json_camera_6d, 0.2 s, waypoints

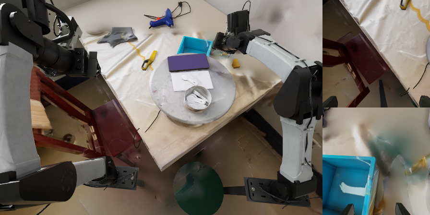R 278 -305 752, -5 -33 94, 96 25 14, 47. L -236 -115 471, 5 0 100, 100 3 -5, 92. Camera 658, -4 -47 -88
{"right": {"position": [0.278, -0.305, 0.752], "rotation": [0.282, -0.911, -0.302, 0.958, 0.252, 0.135], "gripper": 0.047}, "left": {"position": [-0.236, -0.115, 0.471], "rotation": [0.025, -1.000, -0.001, 0.998, 0.025, -0.050], "gripper": 0.092}}

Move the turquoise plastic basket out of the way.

{"right": {"position": [0.267, -0.304, 0.789], "rotation": [0.259, -0.930, -0.260, 0.962, 0.225, 0.153], "gripper": 0.046}, "left": {"position": [-0.236, -0.115, 0.471], "rotation": [0.025, -1.000, -0.001, 0.998, 0.025, -0.050], "gripper": 0.092}}
